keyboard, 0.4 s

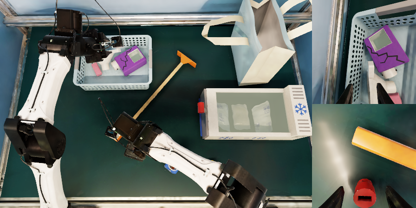R -81 823 101, -24 97 7, 31 1 95, 64. L -184 713 435, 43 77 47, 13 46 -88, 36. Camera 853, -1 96 29, 100 1 0

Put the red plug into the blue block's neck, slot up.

R> x1 L> r1
